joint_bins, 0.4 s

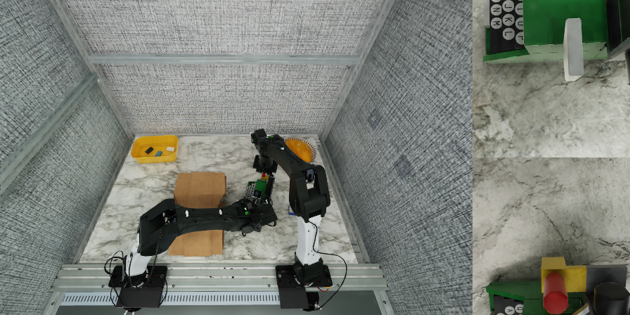R joints 18 116 98 -63 8 34, 413 -192 107, 19 -9 -98, -29 -96 3, 25. L joints -72 120 90 -41 -25 -49, 209 -119 67, 49 -14 -86, -33 -94 -3, 33. Camera -125 -52 873, 63 -1 -78, 0 -100 0

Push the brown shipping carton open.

128 119 111 156 94 136 52 137 100 110 128 139 130 92
